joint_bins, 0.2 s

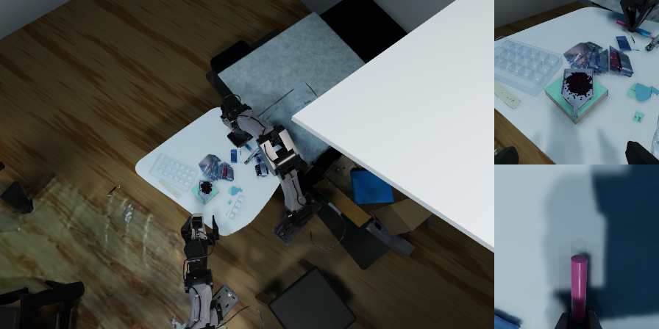R joints -13 120 83 -53 2 -9, 368 -320 13, -2 -2 -100, -8 -100 2, 12. L joints -37 66 12 29 8 3, 249 22 106, 64 -65 -42, -71 -70 0, 80. Camera 3 42 1368, 20 -21 -96, -73 -68 0

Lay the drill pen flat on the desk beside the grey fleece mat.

128 128 127 128 129 127 6 127 129 128 130 127 127 223
